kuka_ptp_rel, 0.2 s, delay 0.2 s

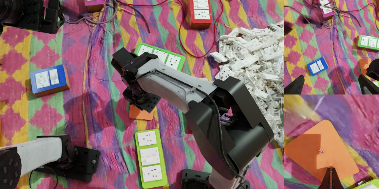R joints 50 111 73 -54 -2 75, 208 33 26, -6 -1 -100, -42 -91 3, 5. L joints 13 77 99 -83 6 11, 278 277 323, 50 1 -87, 0 -100 -1, 95. Camera 12 -6 704, 32 6 -94, 19 -98 0

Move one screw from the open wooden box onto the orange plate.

R: PTP_REL {A1 0.03, A2 0.06, A3 0.03, A4 -0.18, A5 -0.09, A6 -0.03}
R: GRIP(2.1)
L: GRIP(94.6)
